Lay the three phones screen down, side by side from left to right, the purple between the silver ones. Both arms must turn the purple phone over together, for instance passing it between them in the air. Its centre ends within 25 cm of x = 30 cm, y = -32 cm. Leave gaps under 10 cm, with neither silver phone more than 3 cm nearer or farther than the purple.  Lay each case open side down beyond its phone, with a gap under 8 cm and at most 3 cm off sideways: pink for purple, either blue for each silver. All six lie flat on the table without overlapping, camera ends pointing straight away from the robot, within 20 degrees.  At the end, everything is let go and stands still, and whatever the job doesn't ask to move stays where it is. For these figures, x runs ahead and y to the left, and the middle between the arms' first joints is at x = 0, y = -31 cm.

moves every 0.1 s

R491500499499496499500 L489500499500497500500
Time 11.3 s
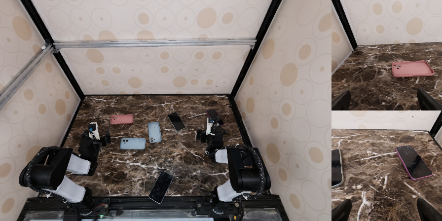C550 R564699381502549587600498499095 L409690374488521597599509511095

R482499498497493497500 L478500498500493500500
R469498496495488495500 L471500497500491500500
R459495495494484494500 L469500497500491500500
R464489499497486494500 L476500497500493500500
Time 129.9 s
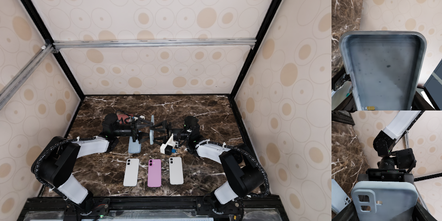C550 R486659348400502501498404527074 L488659353600501501500404528074

R501504499498500500489
R501504499498500500489
R501504499 L500500500500501500522
R501504499 L500500500500501500522
R501504499 L500500500500501500516
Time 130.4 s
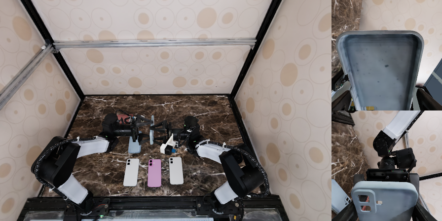C550 R486659348400502501498404528074 L488658353600500501500404527094

R501504499
R501504499
R501505499
R507505501 L495502502
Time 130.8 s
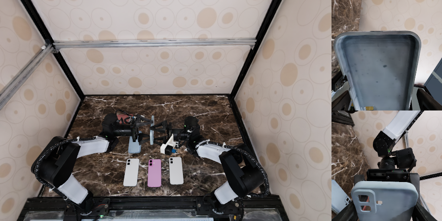C550 R486659348400502501499404528074 L488658353600500501500404527094

R513504503 L489502503
R520504503 L481503504498500501500
R527503504 L474504506
R520501500478498500490 L471508509494496506500
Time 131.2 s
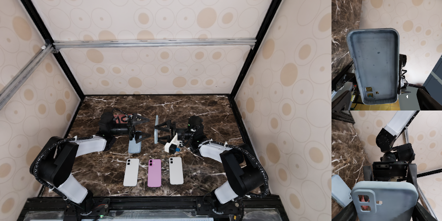C550 R492661351400502503499405532074 L483658356600500504499404526094

R511498496456498500490 L470514512490494510500
R504497493437498501490 L471519515486491514500
R502497493426499501490 L471523520483489517500
R502497495421500501490 L472528521481487518500
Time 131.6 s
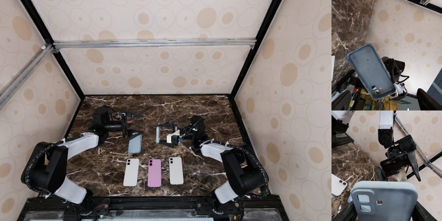C550 R493662350400503502500436577074 L474659363598511514506406533094

R502497495418500501490 L470531521479486519500
R503499498438503499490 L469533520478485520500
R504502500458505497490 L468532519478484520500
R507507505472509492490 L468534519478484520500
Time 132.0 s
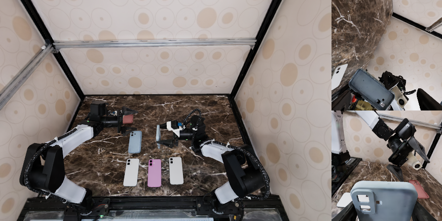C550 R493662349400506503503489599074 L465663372591530527515413547094

R509511511478513489490 L468538518477484520500
R511514515481516486490 L467540519476484520500
R512514519482517484490 L466540519475484520500
R512515519483517483490 L465538518476484519500
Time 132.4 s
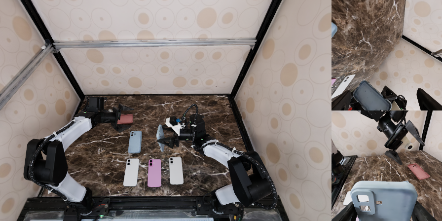C550 R496666352403520514516509598074 L457668381579550535520424562094

R513516519484517483490 L465537517476483519500
R514517517485517483490 L465537515476483519500
R514516515485517483490 L465536514476483519500
R514513515485517483490 L463536514475482519500
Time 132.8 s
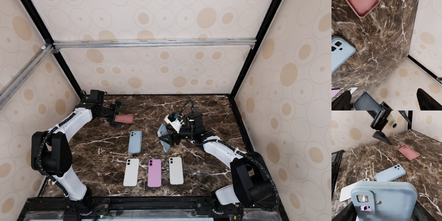C550 R499673357412539526535520591074 L448674390563567539522437575094

R513512515485517484490 L462536513475481519500
R513512515485517484490 L462536512474481518500
R512516513484516483490 L462536510474481518500
R512519513482516483490 L462536508474480518500
